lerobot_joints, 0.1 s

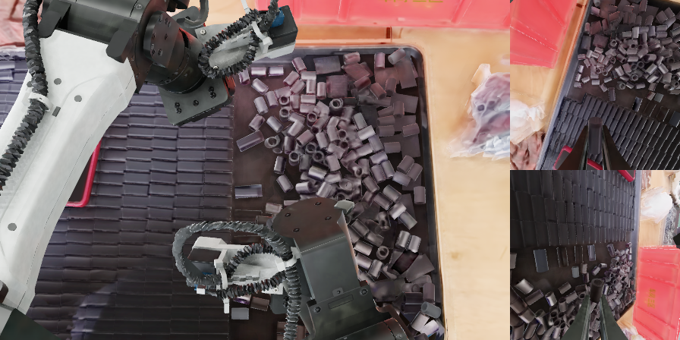R joints 21 63 34 -18 -3 -72, 283 -63 103, 61 29 -74, 78 -4 63, 11. L joints -17 117 109 -65 12 52, 432 6 148, 22 -28 -93, -94 -33 -12, 15. Camera 130 -68 787, 30 5 -95, 2 -100 -5
{"right_j1.pos": 21.2, "right_j2.pos": 63.2, "right_j3.pos": 33.6, "right_j4.pos": -18.2, "right_j5.pos": -2.7, "right_j6.pos": -71.6, "right_grip.pos": 12, "left_j1.pos": -17.5, "left_j2.pos": 117.4, "left_j3.pos": 109.5, "left_j4.pos": -64.6, "left_j5.pos": 11.9, "left_j6.pos": 52.3, "left_grip.pos": 16}

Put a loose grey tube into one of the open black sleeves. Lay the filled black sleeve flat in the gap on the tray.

{"right_j1.pos": 15.0, "right_j2.pos": 68.5, "right_j3.pos": 29.7, "right_j4.pos": 10.3, "right_j5.pos": -8.4, "right_j6.pos": -79.9, "right_grip.pos": 0, "left_j1.pos": -17.3, "left_j2.pos": 115.9, "left_j3.pos": 112.2, "left_j4.pos": -68.2, "left_j5.pos": 10.2, "left_j6.pos": 50.3, "left_grip.pos": 0}
